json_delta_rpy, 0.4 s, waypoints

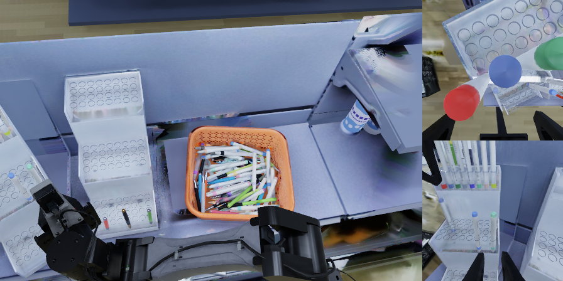R 227 186 240, 86 47 -17, 48 -88 0, 22. L 270 357 302, 43 -1 -90, -1 -100 1, 92. Camera -75 7 893, 49 -18 -85, -20 -97 9

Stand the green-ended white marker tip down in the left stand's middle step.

{"right": {"position": {"x": -0.1, "y": -1.0, "z": 2.5}, "rotation": {"roll": 0.3, "pitch": -0.1, "yaw": -0.1}, "grip": 0.23}, "left": {"position": {"x": -0.2, "y": -0.1, "z": 0.1}}}
